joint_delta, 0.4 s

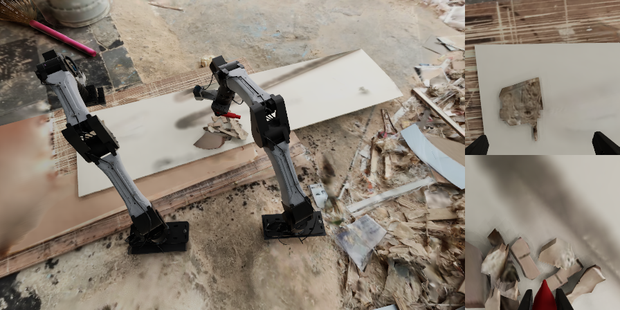R joints 24 139 127 -67 -12 -47, 458 10 68, 8 27 -96, 95 -32 -1, 22. L joints 30 142 151 -83 1 15, 461 489 144, 25 12 -96, 25 -97 -6, 94. Camera -180 -20 891, 47 -2 -88, -6 -100 -1

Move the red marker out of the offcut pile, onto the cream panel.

R421448434520497479496 L500500500500500500501
